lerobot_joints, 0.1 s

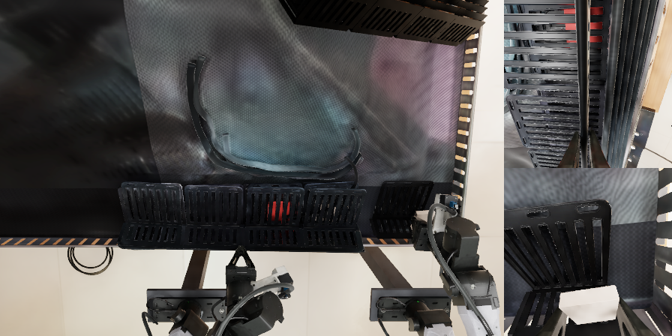R joints 5 79 51 -47 1 9, 278 -290 87, 26 1 -96, -7 -100 -3, 47. L joints -48 65 53 -52 -24 50, 226 167 167, 57 -2 -82, -82 3 -57, 8. Camera 603 157 1126, -18 -1 -98, 0 -100 1
{"right_j1.pos": 4.8, "right_j2.pos": 79.3, "right_j3.pos": 51.2, "right_j4.pos": -46.9, "right_j5.pos": 1.3, "right_j6.pos": 9.0, "right_grip.pos": 51, "left_j1.pos": -47.5, "left_j2.pos": 65.0, "left_j3.pos": 52.8, "left_j4.pos": -52.5, "left_j5.pos": -23.7, "left_j6.pos": 50.1, "left_grip.pos": 8}

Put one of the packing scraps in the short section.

{"right_j1.pos": 4.7, "right_j2.pos": 78.4, "right_j3.pos": 51.7, "right_j4.pos": -46.8, "right_j5.pos": 1.0, "right_j6.pos": 8.9, "right_grip.pos": 2, "left_j1.pos": -48.7, "left_j2.pos": 65.9, "left_j3.pos": 47.8, "left_j4.pos": -48.7, "left_j5.pos": -26.1, "left_j6.pos": 47.3, "left_grip.pos": 0}
